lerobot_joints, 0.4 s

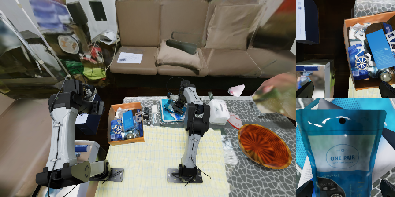R joints -5 123 103 -61 -7 -63, 454 -246 88, 17 11 -98, 85 -52 9, 92. L joints 13 76 96 -83 5 12, 274 274 308, 46 1 -89, -1 -100 -1, 92. Camera -89 -45 838, 64 4 -77, 2 -100 -3
{"right_j1.pos": -4.6, "right_j2.pos": 122.9, "right_j3.pos": 103.4, "right_j4.pos": -61.2, "right_j5.pos": -7.2, "right_j6.pos": -63.3, "right_grip.pos": 100, "left_j1.pos": 12.6, "left_j2.pos": 76.0, "left_j3.pos": 95.7, "left_j4.pos": -82.5, "left_j5.pos": 5.2, "left_j6.pos": 11.8, "left_grip.pos": 100}

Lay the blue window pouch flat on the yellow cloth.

{"right_j1.pos": -4.6, "right_j2.pos": 123.4, "right_j3.pos": 103.4, "right_j4.pos": -62.1, "right_j5.pos": -7.1, "right_j6.pos": -63.3, "right_grip.pos": 100, "left_j1.pos": 12.6, "left_j2.pos": 76.0, "left_j3.pos": 95.7, "left_j4.pos": -82.6, "left_j5.pos": 5.2, "left_j6.pos": 11.8, "left_grip.pos": 100}
